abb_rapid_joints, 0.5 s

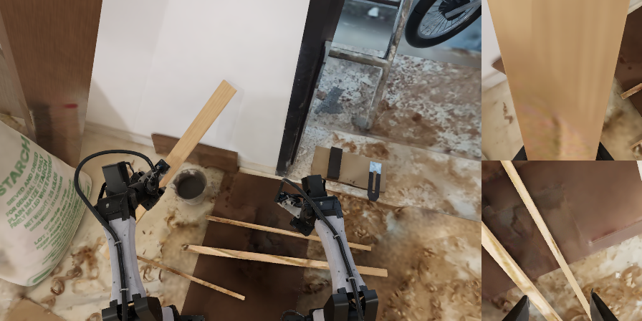R joints 6 89 79 -69 -4 -47, 309 -187 172, 17 8 -98, 80 -60 9, 48. L joints 16 90 93 -60 25 53, 391 267 284, 60 -26 -76, -63 -74 -25, 47. Camera 0 -1 1186, 46 1 -89, 0 -100 -1
T_ROB_R: MoveAbsJ [5.7,89.4,78.5,-68.9,-3.5,-47.1], vmax, fine, tool0;
T_ROB_R: g_MoveTo 47.9;
T_ROB_L: MoveAbsJ [15.6,89.9,93.3,-60.0,24.6,53.4], vmax, fine, tool0;
T_ROB_L: g_MoveTo 46.7;

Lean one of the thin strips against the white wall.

T_ROB_R: MoveAbsJ [9.8,96.6,74.3,-64.9,-1.4,-55.8], vmax, fine, tool0;
T_ROB_R: g_MoveTo 40.3;
T_ROB_L: MoveAbsJ [19.3,94.4,102.5,-46.9,34.6,37.5], vmax, fine, tool0;
T_ROB_L: g_MoveTo 1.5;
